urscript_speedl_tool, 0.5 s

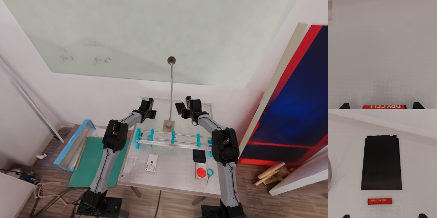R 184 795 657, -14 68 72, 98 -1 20, 68. L -86 869 705, 23 71 67, 94 0 -33, 65. Camera 883, 1 76 65, 100 -2 0

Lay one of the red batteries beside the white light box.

speedl(in_tool([-0.002, 0.000, 0.001, 0.00, -0.02, 0.00]), a=5) # right
rq_move(71) # right
speedl(in_tool([0.001, -0.002, 0.000, 0.01, -0.01, 0.01]), a=5) # left
rq_move(139) # left
